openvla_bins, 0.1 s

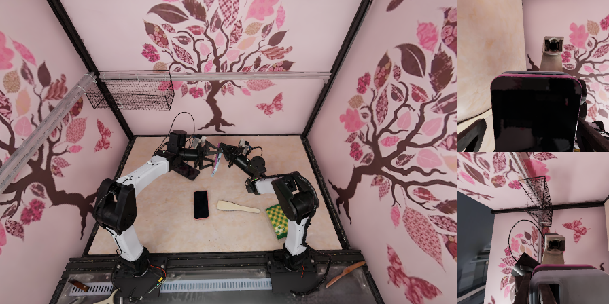R -27 -27 834, -77 -62 13, -32 56 76, 6. L -58 23 835, 94 9 34, 33 -57 -76, 92. Camera 893, 0 -64 -77

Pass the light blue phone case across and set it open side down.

128 128 128 128 128 128 0 128 128 128 128 128 128 254
